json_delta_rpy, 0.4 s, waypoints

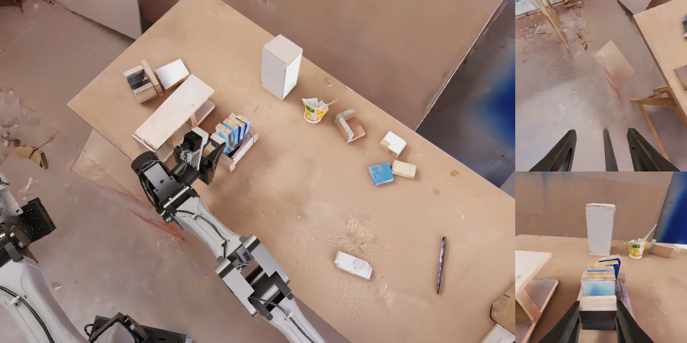R 473 160 84, 89 -42 -15, -42 -91 4, 36. L 191 460 205, 43 36 -83, 65 -76 0, 57. Camera 56 -29 1060, 35 7 -93, 20 -98 0

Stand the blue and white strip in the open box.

{"right": {"position": {"x": -1.2, "y": -2.4, "z": -1.5}, "rotation": {"roll": -0.5, "pitch": -0.6, "yaw": -1.1}, "grip": 0.27}, "left": {"position": {"x": 0.2, "y": 0.0, "z": 0.1}, "rotation": {"roll": 0.0, "pitch": 0.0, "yaw": -0.1}}}
